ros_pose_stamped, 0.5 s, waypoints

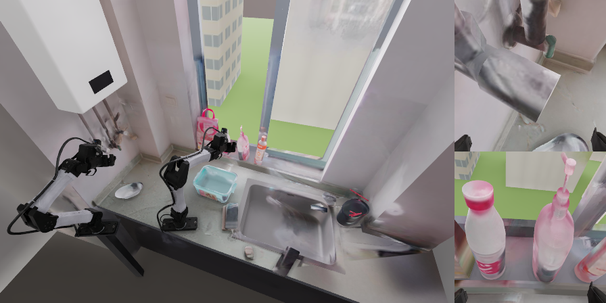R 419 -533 255, 80 -43 -42, -40 -90 16, 92. L 273 174 307, 81 1 -59, 0 -100 -1, 92. Camera -594 -474 1165, 72 -4 -70, -5 -100 0
right_pose: {position: {x: 0.4188, y: -0.5328, z: 0.2551}, orientation: {x: 0.833, y: -0.133, z: 0.507, w: 0.176}}
right_gripper: {position: 0.0918}
left_pose: {position: {x: 0.2732, y: 0.1739, z: 0.3067}, orientation: {x: -0.891, y: 0.003, z: -0.455, w: 0.006}}
left_gripper: {position: 0.0918}

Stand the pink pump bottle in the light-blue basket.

right_pose: {position: {x: 0.4442, y: -0.5851, z: 0.2263}, orientation: {x: 0.784, y: -0.154, z: 0.568, w: 0.199}}
